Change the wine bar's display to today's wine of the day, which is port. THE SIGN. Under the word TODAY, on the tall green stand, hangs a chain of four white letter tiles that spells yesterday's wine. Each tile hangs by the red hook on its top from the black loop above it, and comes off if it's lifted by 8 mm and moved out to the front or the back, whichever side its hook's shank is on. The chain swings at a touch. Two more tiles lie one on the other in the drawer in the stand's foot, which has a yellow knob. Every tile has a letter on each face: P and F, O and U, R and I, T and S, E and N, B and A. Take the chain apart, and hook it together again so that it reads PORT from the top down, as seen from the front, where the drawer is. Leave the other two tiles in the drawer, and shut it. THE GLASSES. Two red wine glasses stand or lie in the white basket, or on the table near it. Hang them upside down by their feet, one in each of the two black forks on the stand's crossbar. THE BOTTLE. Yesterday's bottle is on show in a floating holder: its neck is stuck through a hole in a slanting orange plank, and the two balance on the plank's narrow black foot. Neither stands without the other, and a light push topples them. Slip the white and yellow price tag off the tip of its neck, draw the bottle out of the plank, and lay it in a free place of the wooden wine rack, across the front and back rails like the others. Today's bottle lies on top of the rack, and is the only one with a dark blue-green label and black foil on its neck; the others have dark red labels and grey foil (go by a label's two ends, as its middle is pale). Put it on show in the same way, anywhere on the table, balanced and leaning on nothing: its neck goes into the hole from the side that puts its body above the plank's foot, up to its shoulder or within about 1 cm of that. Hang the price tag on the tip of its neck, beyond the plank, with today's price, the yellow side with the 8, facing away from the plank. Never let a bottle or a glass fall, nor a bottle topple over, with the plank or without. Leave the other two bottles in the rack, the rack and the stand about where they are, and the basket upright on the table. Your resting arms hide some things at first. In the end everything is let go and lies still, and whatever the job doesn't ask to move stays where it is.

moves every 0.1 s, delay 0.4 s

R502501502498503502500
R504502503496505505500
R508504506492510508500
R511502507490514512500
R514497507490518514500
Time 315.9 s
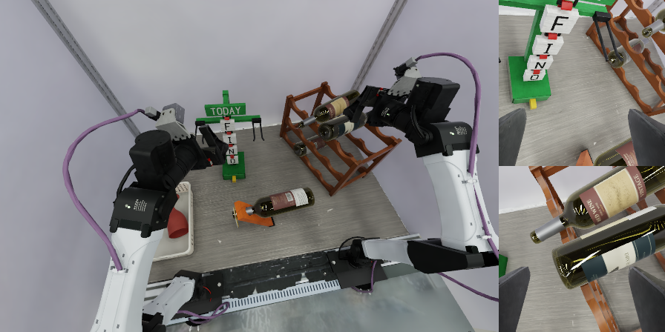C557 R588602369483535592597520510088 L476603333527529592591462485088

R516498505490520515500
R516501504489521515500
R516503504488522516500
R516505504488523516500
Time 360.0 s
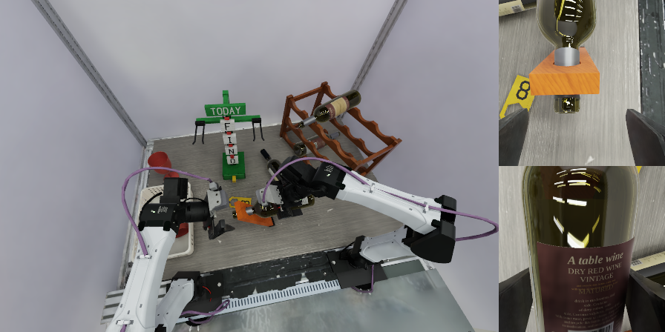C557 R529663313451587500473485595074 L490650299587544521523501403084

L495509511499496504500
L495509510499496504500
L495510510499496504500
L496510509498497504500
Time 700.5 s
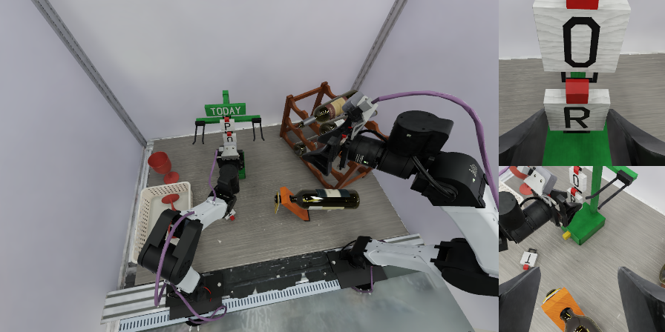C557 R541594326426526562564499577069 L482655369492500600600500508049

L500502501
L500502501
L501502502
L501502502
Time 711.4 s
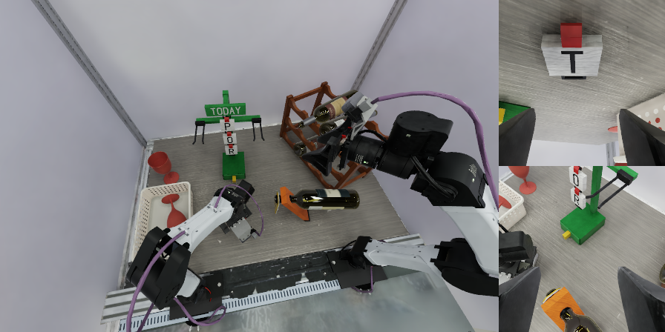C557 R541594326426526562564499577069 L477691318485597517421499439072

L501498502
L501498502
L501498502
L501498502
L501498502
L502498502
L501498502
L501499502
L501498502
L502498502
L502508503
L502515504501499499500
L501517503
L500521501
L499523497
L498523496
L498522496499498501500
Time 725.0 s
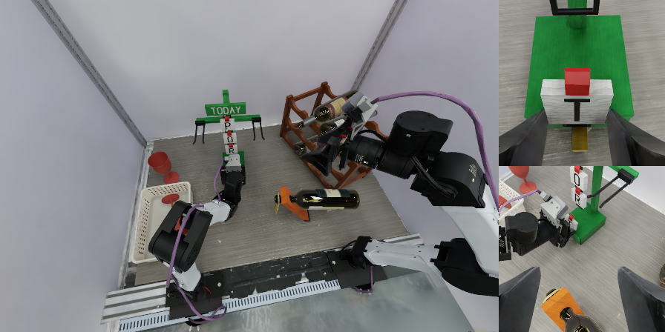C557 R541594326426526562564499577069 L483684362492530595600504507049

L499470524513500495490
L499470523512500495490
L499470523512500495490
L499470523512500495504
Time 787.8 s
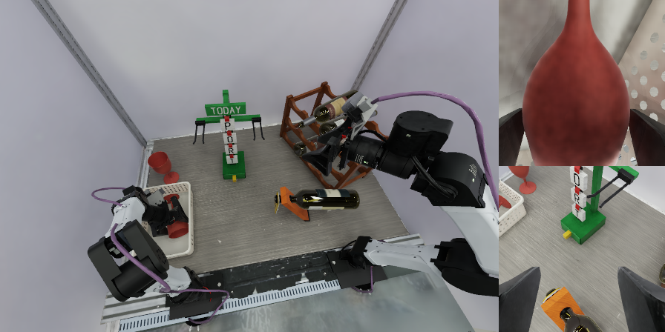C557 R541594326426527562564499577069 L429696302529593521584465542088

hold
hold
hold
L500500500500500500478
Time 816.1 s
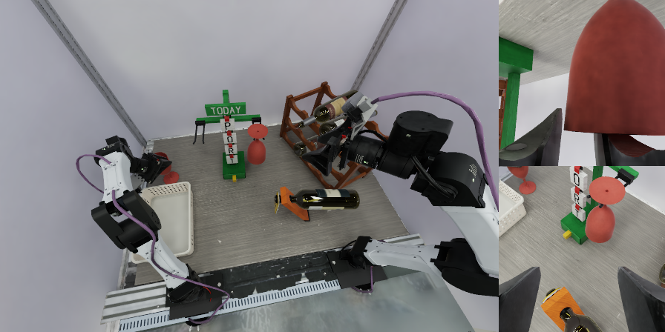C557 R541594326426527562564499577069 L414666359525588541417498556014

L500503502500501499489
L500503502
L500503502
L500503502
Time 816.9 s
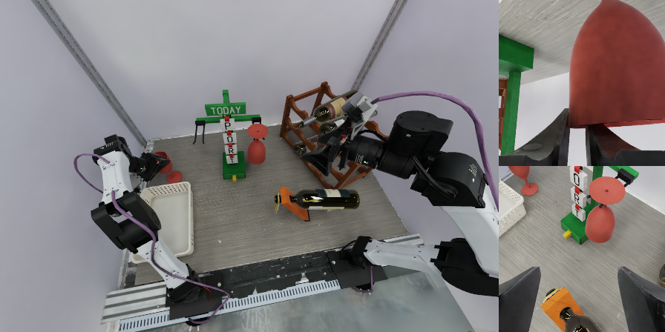C557 R541594326426527562564499577069 L414666359526588540417500556011

L500504502
L500504501
L500504501
L500504500
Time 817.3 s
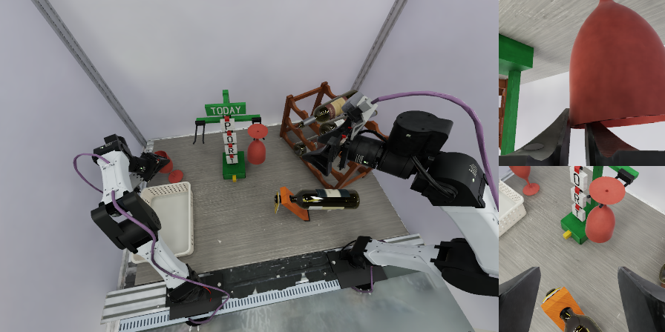C557 R541594326426527562564499577069 L414665359526588540417499556010

L500504500
L500504499
L500504499
L500504499
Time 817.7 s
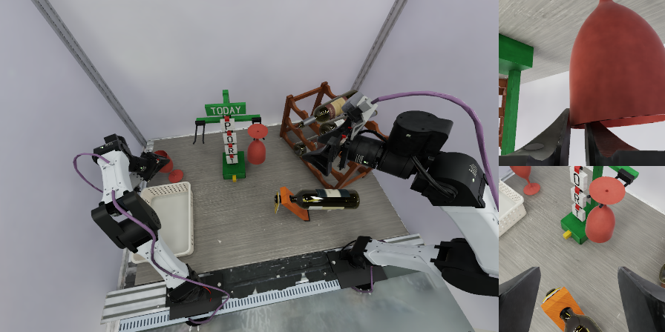C557 R541594326426527562564499577069 L414665359527588540418499557010

L500504499
L500504499
L500504499
L500504500
L500504499
L500504499
L500495500
L501486500
L501477499
L501468498
L502464497
L503462496
L503469495
L503477495
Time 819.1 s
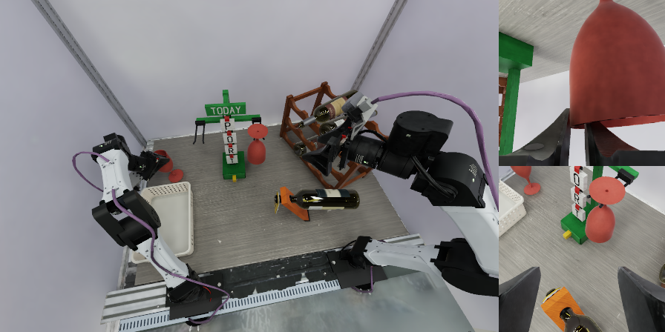C557 R541594326426527562564499577069 L414665360528588538418502557010

L502482496
L501482498502500502491
L501481499504500503491
L500479500504500503491
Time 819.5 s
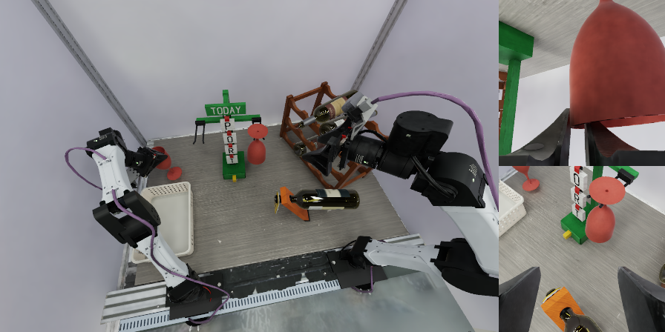C557 R541594326426527562564499577069 L414659360528588538418502557010

L500481500504500503491
L501482499504500503491
L501487499503500502491
L502490498
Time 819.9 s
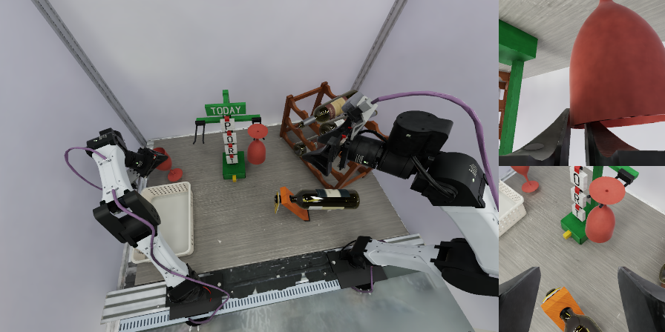C557 R541594326426527562564499577069 L414660359529588537418504556010

L502491498
L501492498
L501496498
hold
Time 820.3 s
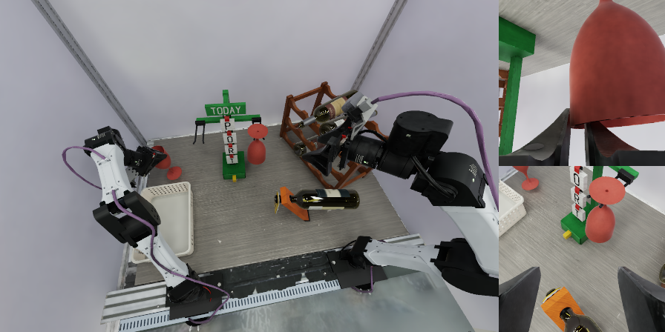C557 R541594326426527562564499577069 L414657360528588538418502557010

L500504500
L500505500
L500505500
L500505500
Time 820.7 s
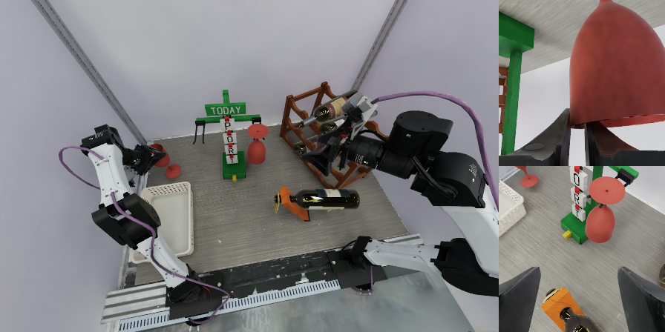C557 R541594326426527562564499577069 L414654359527587541418499557010

L500505500
L500505500
L500505500
L500504501
L500503501
L499502501
L499501501
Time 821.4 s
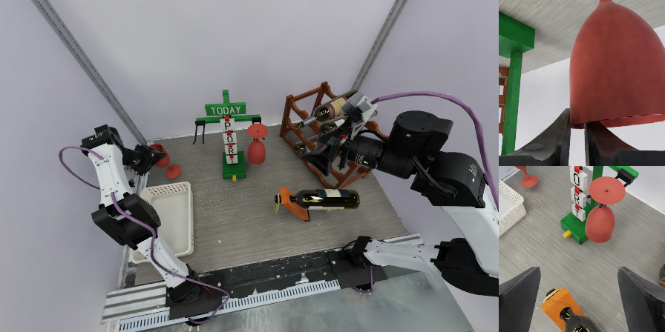C557 R541594326426527562564499577069 L414654359527588540418500557010

L510502499500504502491
L520503497500508503491
L533504493500514505491
L543497492502518507491
L539489492504517508491
L538488490506518509491
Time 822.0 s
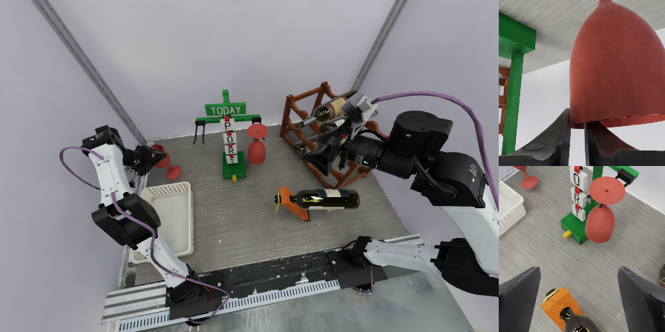C557 R541594326426527562564499577069 L415657358528588538418502557010

L536491488506519509491
L532496488504517509491
L533497488504518509491
L536498487505520510491
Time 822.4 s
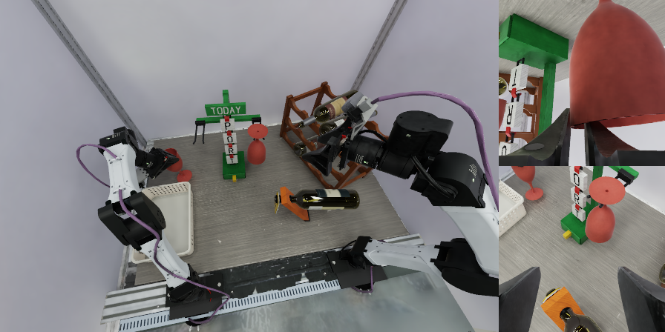C557 R541594326426527562564499577069 L430658356532589531429500571010

L530497488505518509491
L530497484506519510491
L529497482507520512492
L522499485506517510492
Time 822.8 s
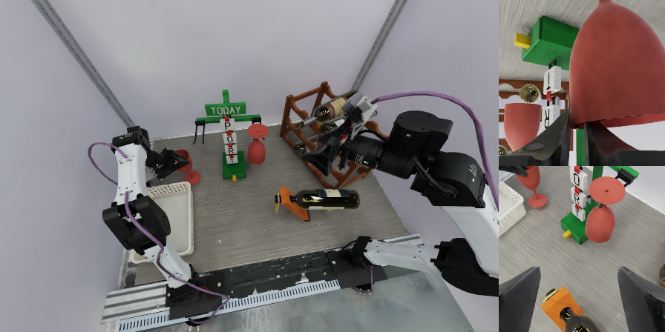C557 R541594326426527562564499577069 L441660352532591526443497582010

L522498483506518512492
L522499482507519514491
L525502477507521517492
L526500476508523518492
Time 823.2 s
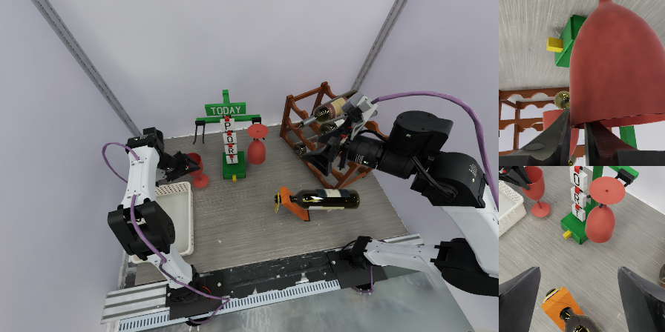C557 R541594326426527562564499577069 L452661346531593522459492591010

L523498479511522520492
L518500482512521521492
L514503483512520522492
L511504486512519523492
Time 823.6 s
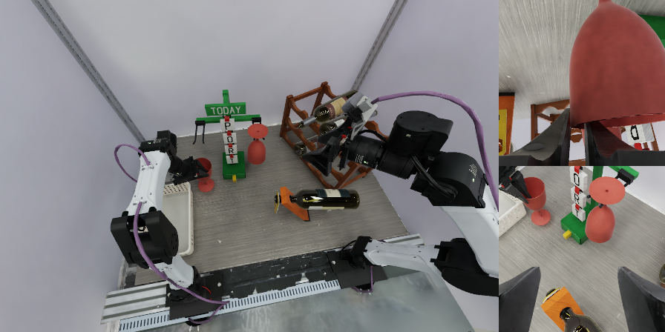C557 R541594326426527562564499577069 L461662339525595519480486597010

L508506489513518524492
L505507489513516524492
L501508491514515525492
L499507493515515525492
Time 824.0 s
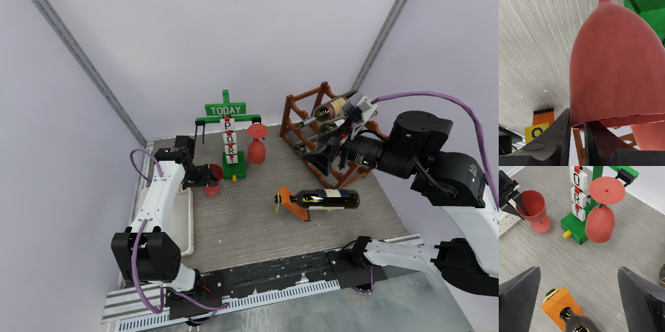C557 R541594326426527562564499577069 L470663331514597522505477597010

L497507495516514526492
L496508497516514526492
L495508500517513526492
L494508502517512526492
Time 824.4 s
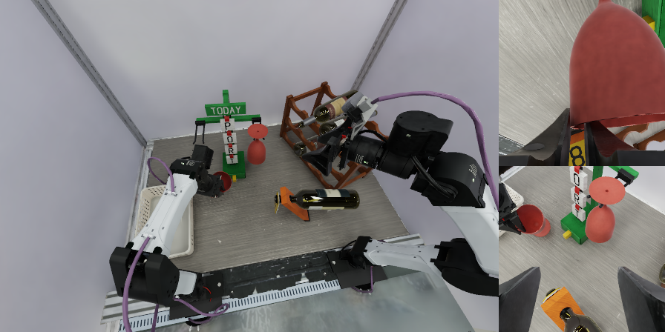C557 R541594326426527562564499577069 L475667324500596528528473592010

L493507503518511526492
L493506504519511526492
L492506505520511526492
L492506506520510526492
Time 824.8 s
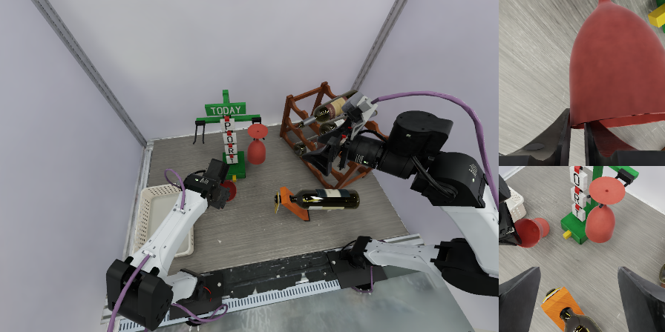C557 R541594326426527562564499577069 L477673318486592537549474583010

L492505507520510526492
L492505507520510526492
L492504506521509526492
L492502506521509525492
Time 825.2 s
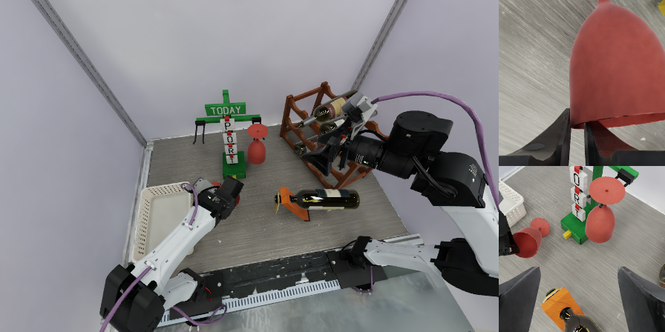C557 R541594326426527562564499577069 L478678314475583550566477571009

L493496508518505519492
L493493509517504517492
L494491509517503515492
L494493507517503515492
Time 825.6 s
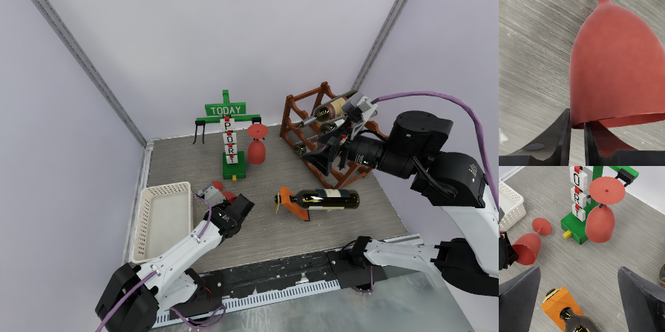C557 R541594326426527562564499577069 L478684311466569564580486558009

L495492507514502512492
L495489508514501511492
L496489508514501511492
L495491505514501512492
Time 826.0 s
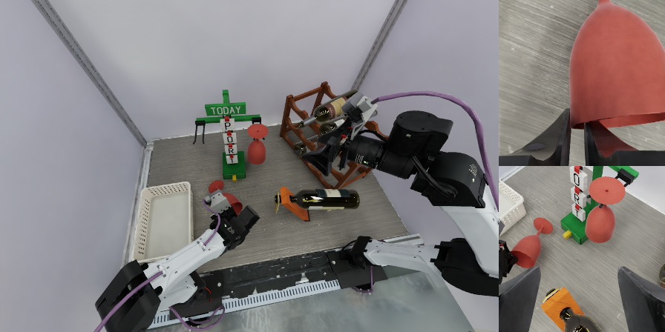C557 R541594326426527562564499577069 L477687310464559572587493550009

L495492504513501511492
L494492505512500510492
L494491507511499508492
L495490507509498507493
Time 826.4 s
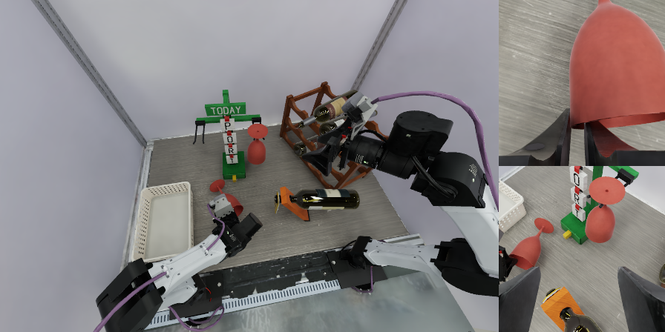C557 R541594326426527562564499577069 L478688309464552577589497545009

L495489507509497505494
L495489507508497505494
L495490507507497505494
L495490507507497504494
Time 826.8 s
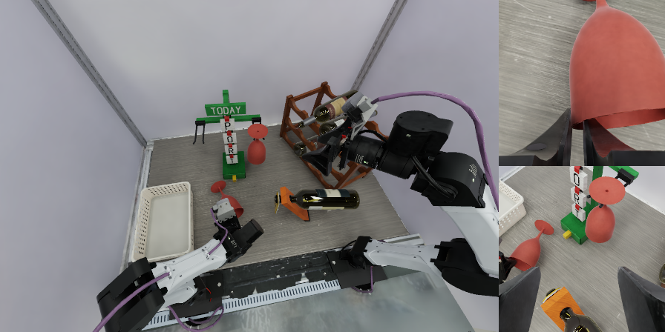C557 R541594326426526562564499577069 L477688309464548580591499542008

L495492506506497504494
L496493504505498503494
L497496503503498503494
L498497501
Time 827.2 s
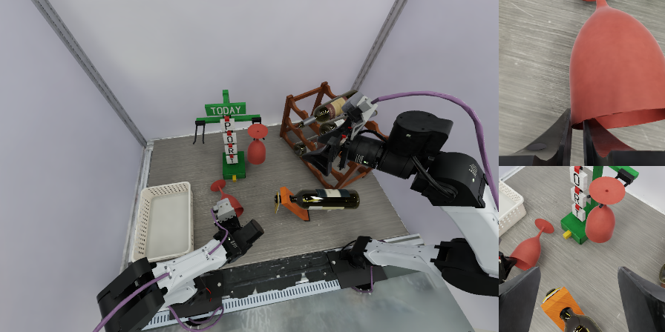C557 R541594326426526562564499577069 L477687310463545581591499542008

hold
hold
hold
hold
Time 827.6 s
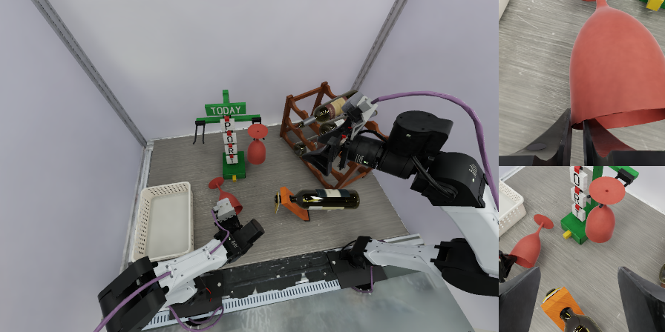C557 R541594326426526562564499577069 L476686311460540582590501544008

hold
L501505500500500500494
L502510500501500500494
L502514500502500500494
L501517501503500500494
L499513500503499499494
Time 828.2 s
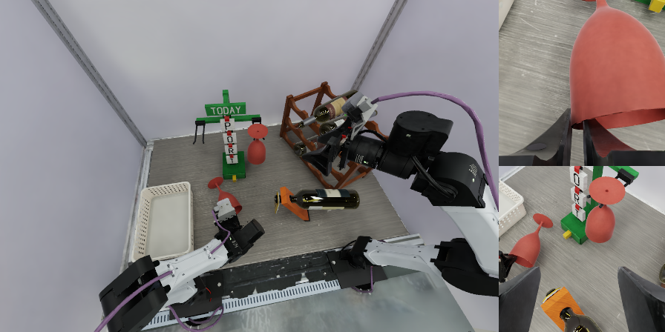C557 R541594326426526562564499577069 L476686311459540582590501544008

L499511501503499499494
L500509501504499499494
L500511501504499499494
L498513499503499500494
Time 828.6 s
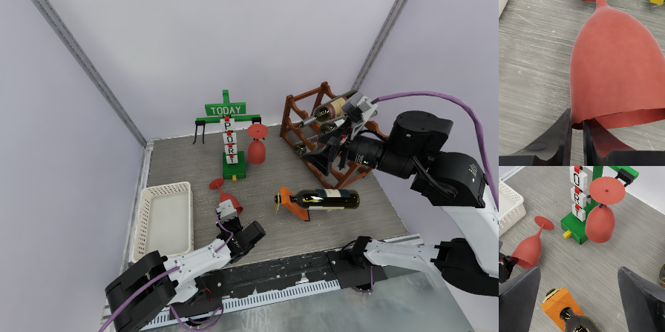C557 R541594326426526562564499577069 L476690310459539582590503543008

L498512500503499499494
L499510500503499499494
L499507500503499499494
L499504500
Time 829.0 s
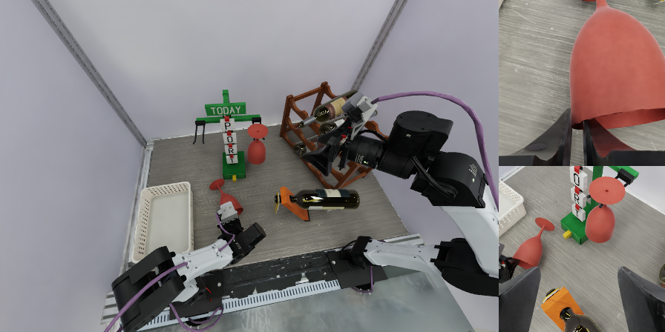C557 R541594326426526562564499577069 L477692311458537583590503543008

L498503500
L497503499
L497503499
L497503499
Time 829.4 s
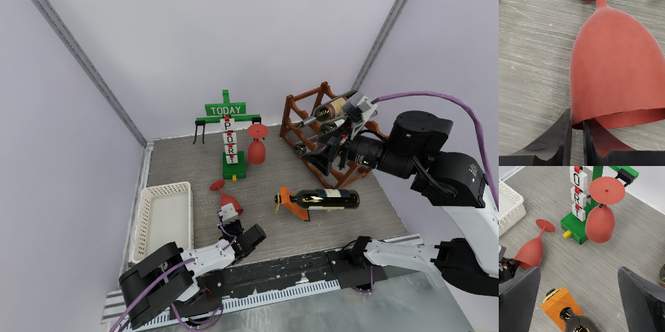C557 R541594326426526562564499577069 L477694311458536584590503544008

L498502500
L499501500
hold
hold
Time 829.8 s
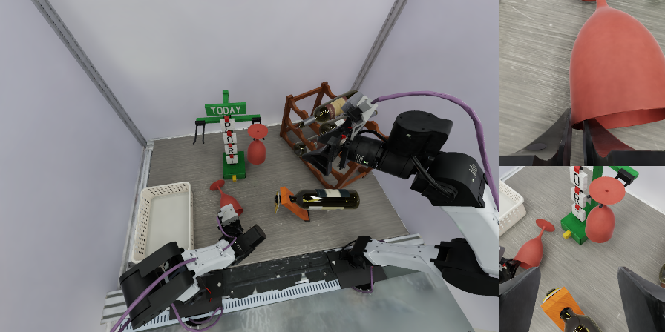C557 R541594326426526562564499577069 L477694311458535584590502544008

hold
L500500500500500500540
L500500500500500500540
L500500500499501500540
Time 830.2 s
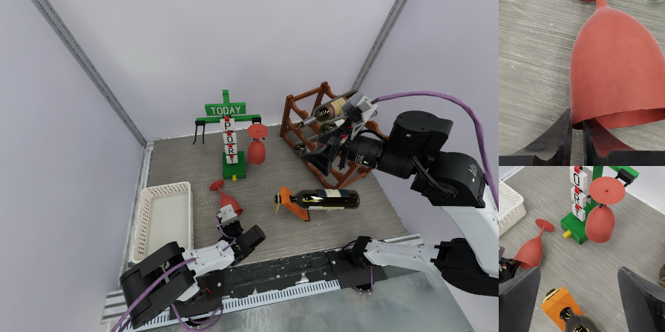C557 R541594326426526562564499577069 L477694311458535584590501544008

L500501499499501500514
L500501499499501500510
L501501499499501500505
hold
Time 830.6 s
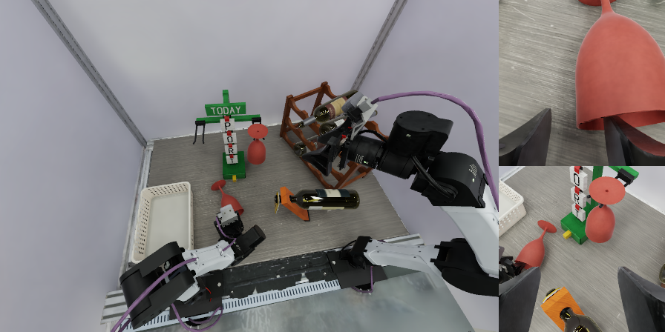C557 R541594326426527562564499577069 L476694311458534584590501545048

hold
hold
L504501494
L507502489
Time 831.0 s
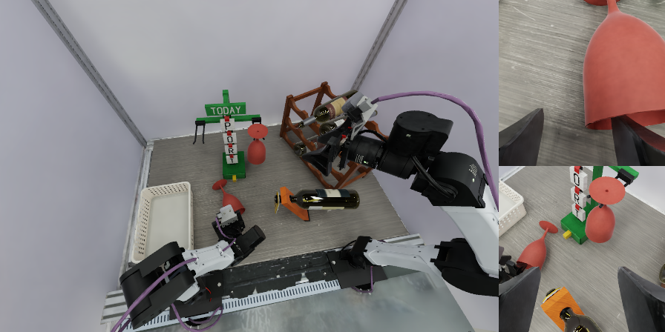C557 R541594326426527562564499577069 L476694311458534584590501544058

L510502484
L511501483
L510499484
L507497484501497500500
L504495486498497499530
L503491489495497498530
L503487495488497494522
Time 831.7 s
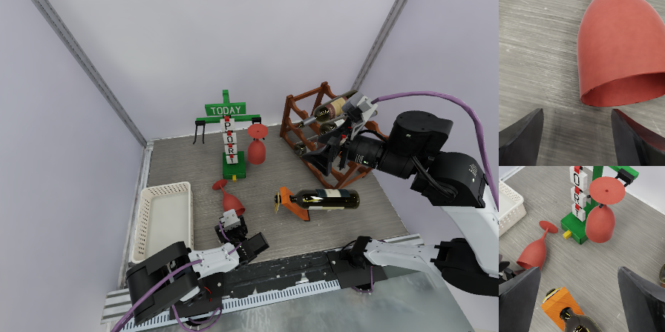C557 R541594326426527562564499577069 L481696306461536585591501541058

L506485498481498491500
L506480502476499487500
L505478504473501488500
L506479504470503490500
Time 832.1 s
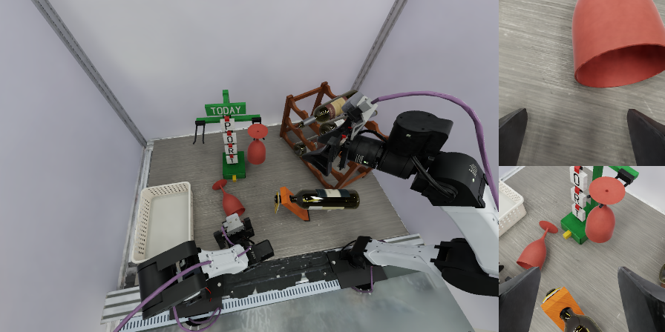C557 R541594326426527562564499577069 L483695302461539583591501542088

L507479503469505491500
L508478505468504491500
L508477507467504490500
L506476509467503489500
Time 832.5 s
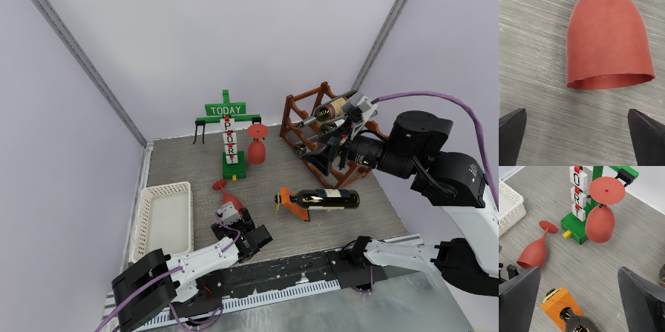C557 R541594326426527562564499577069 L484688305465559573588495546088

L504479509466502490500
L501481507466502489500
L499481507466501488500
L495484505468501486500
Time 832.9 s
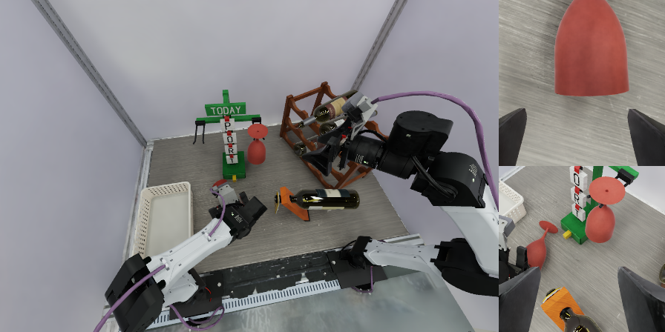C557 R541594326426527562564499577069 L486679312472578556587496549088

L492486503469501485500
L492494498473501485500
L493499496476501485500
L499508492482502488500
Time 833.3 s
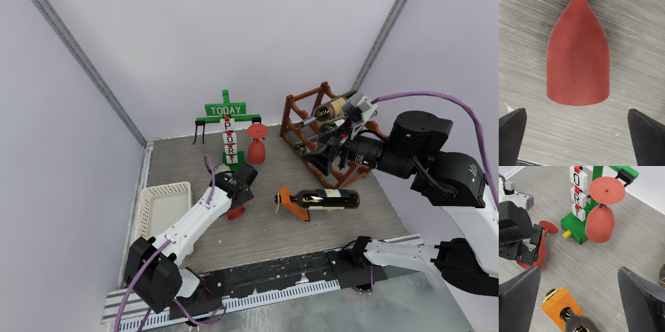C557 R541594326426527562564499577069 L484672320480592533585499553088

L503512492487502491500
L506512493492502493500
L506512494494501494500
L504512496495500495500
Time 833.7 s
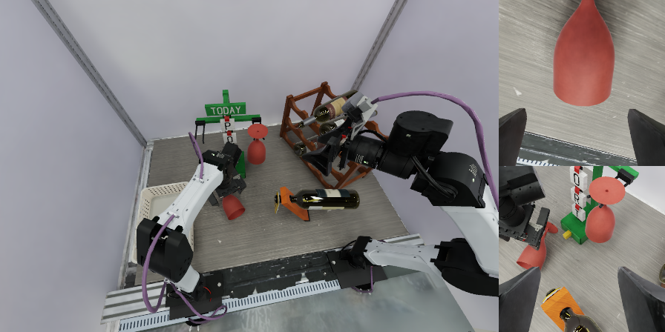C557 R541594326426527562564499577069 L479672322490599513584501555088

L503512498496500496500
L503512500497500496500
L503514499497500496500
L503514499497499496500
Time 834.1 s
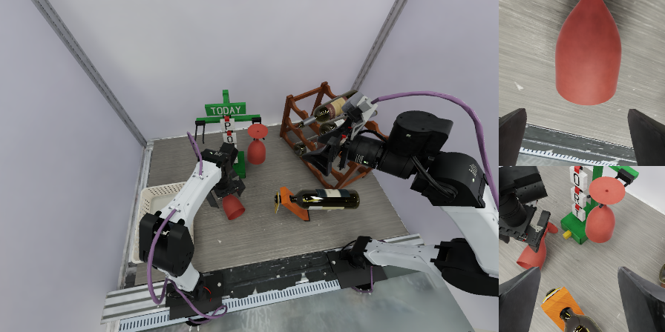C557 R541594326426527562564499577069 L480675321493599509585501553088

L503512500497499496500
L503508500497499496500
L503505500497499497500
L503505499497499497500
